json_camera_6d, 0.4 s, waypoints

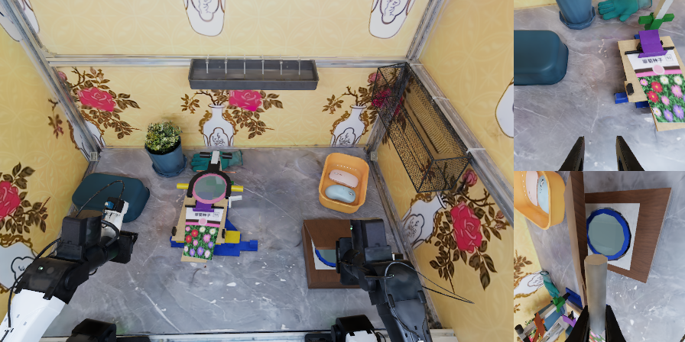R 215 212 739, -4 12 99, 0 99 -12, 13. L -336 170 766, 12 -7 99, 98 15 -11, 29. Camera 902, 1 -65 -76
{"right": {"position": [0.215, 0.212, 0.739], "rotation": [0.999, 0.002, 0.043, 0.003, 0.993, -0.120], "gripper": 0.013}, "left": {"position": [-0.336, 0.170, 0.766], "rotation": [0.138, -0.986, -0.090, 0.983, 0.147, -0.105], "gripper": 0.029}}

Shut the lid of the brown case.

{"right": {"position": [0.218, 0.286, 0.770], "rotation": [1.000, -0.003, 0.019, 0.010, 0.942, -0.336], "gripper": 0.007}, "left": {"position": [-0.335, 0.171, 0.766], "rotation": [0.145, -0.986, -0.080, 0.983, 0.153, -0.103], "gripper": 0.030}}
